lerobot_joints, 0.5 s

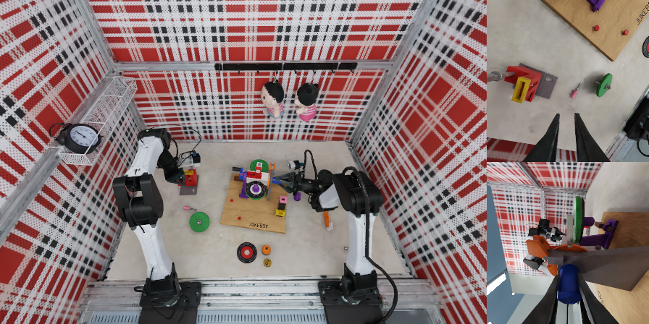R joints 7 128 51 85 -72 92, 398 -93 128, 19 98 3, 8 2 -100, 26. L joints 7 118 110 -85 16 73, 384 304 151, -4 -28 -96, -91 -39 15, 23. Camera -126 56 880, 64 0 -77, -1 -100 0
{"right_j1.pos": 7.0, "right_j2.pos": 128.3, "right_j3.pos": 50.7, "right_j4.pos": 84.6, "right_j5.pos": -71.6, "right_j6.pos": 91.7, "right_grip.pos": 28, "left_j1.pos": 7.0, "left_j2.pos": 118.2, "left_j3.pos": 109.5, "left_j4.pos": -85.1, "left_j5.pos": 15.7, "left_j6.pos": 73.1, "left_grip.pos": 25}

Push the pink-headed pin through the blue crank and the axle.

{"right_j1.pos": 7.0, "right_j2.pos": 128.3, "right_j3.pos": 50.7, "right_j4.pos": 84.6, "right_j5.pos": -71.6, "right_j6.pos": 91.7, "right_grip.pos": 24, "left_j1.pos": 5.4, "left_j2.pos": 127.9, "left_j3.pos": 109.6, "left_j4.pos": -89.6, "left_j5.pos": 6.5, "left_j6.pos": 91.2, "left_grip.pos": 25}
